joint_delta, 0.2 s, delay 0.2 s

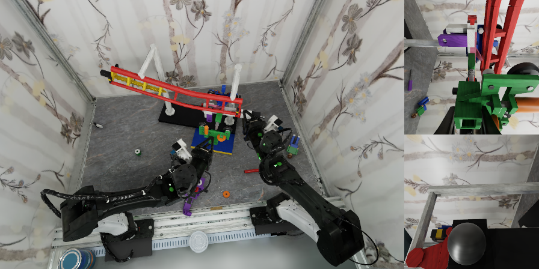R joints 21 50 29 23 9 92, 330 -206 293, 98 20 1, 0 3 -100, 19. L joints -73 80 46 35 -41 -91, 227 -58 290, 84 -54 0, 0 -1 100, 29. Camera -129 -4 961, 50 -3 -86, -10 -99 -2

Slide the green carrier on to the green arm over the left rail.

R500500500500500500485 L520517513506524498487
